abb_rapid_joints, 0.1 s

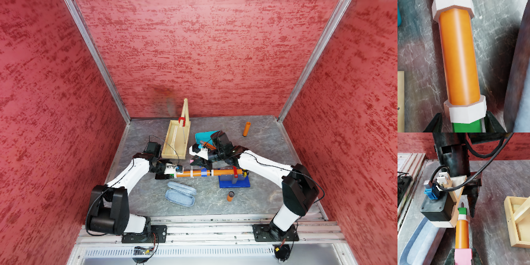R joints 40 98 72 -13 -43 -30, 272 79 194, -2 88 -47, 100 3 2, 14. L joints -7 82 51 -45 26 87, 268 195 82, 15 -46 -88, -97 10 -22, 41. Camera -116 51 888, 64 0 -77, -1 -100 0
T_ROB_R: MoveAbsJ [40.2,98.4,71.8,-13.2,-43.4,-30.3], vmax, fine, tool0;
T_ROB_R: g_MoveTo 13.5;
T_ROB_L: MoveAbsJ [-7.3,82.3,51.2,-44.9,25.7,87.1], vmax, fine, tool0;
T_ROB_L: g_MoveTo 41.3;

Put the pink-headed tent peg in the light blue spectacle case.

T_ROB_R: g_MoveTo 0.0;
T_ROB_L: MoveAbsJ [-5.1,80.4,55.3,-52.1,26.2,89.2], vmax, fine, tool0;
T_ROB_L: g_MoveTo 42.3;
